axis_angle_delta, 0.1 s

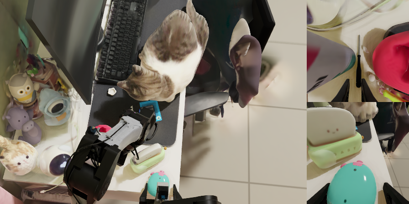R 163 -27 16, 94 -11 -33, -14 -99 -6, 85. L 289 135 20, 3 54 -84, 90 -38 -21, 21. Camera -115 27 1219, 43 -5 -90, -11 -99 0

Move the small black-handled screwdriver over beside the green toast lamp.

right position: -0.2 -0.9 0.1; rotation: -0.99 -0.10 -0.05 4.0; gripper: 8.4
left position: 0.6 0.1 -0.3; rotation: -0.66 -0.69 -0.28 0.7; gripper: 2.0
